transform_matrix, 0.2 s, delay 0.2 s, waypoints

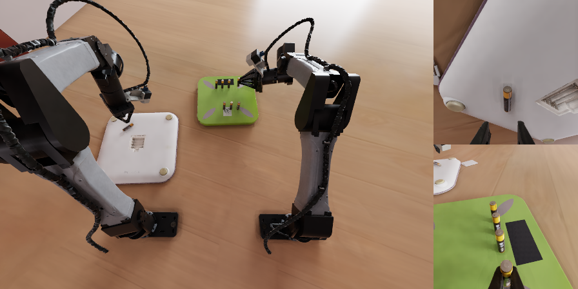R 549 -89 66, 14 93 -34, 99 -16 -2, 9. L 356 354 74, -15 21 -97, -73 -68 -4, 27. Camera 54 4 556, 38 1 -92, 2 -100 0
right matrix: 0.075 0.987 0.144 0.549 0.334 -0.161 0.929 -0.089 0.940 -0.021 -0.341 0.066; gripper: 0.009
left matrix: 0.662 -0.734 -0.149 0.356 -0.703 -0.678 0.215 0.354 -0.259 -0.038 -0.965 0.074; gripper: 0.027

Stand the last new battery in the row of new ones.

right matrix: 0.039 0.990 0.138 0.549 0.284 -0.143 0.948 -0.084 0.958 0.002 -0.287 0.081; gripper: 0.000
left matrix: 0.648 -0.739 -0.183 0.351 -0.705 -0.674 0.222 0.357 -0.287 -0.015 -0.958 0.075; gripper: 0.028
